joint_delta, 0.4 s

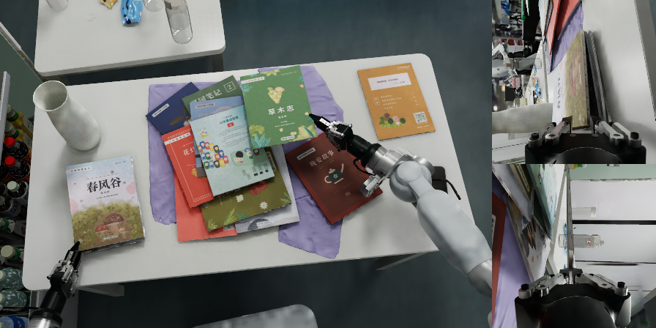R joints -32 34 -19 74 -37 23 18, 643 -274 109, 79 60 -14, 10 9 99, 5. L joints 103 -43 -48 -106 49 -17 2, 438 367 50, 87 -31 -38, -36 13 -93, 26. Camera 185 -4 1133, 33 -7 -94, -20 -98 0

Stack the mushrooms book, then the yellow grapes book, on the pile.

R467526485660494354439495 L569465424444482538508501
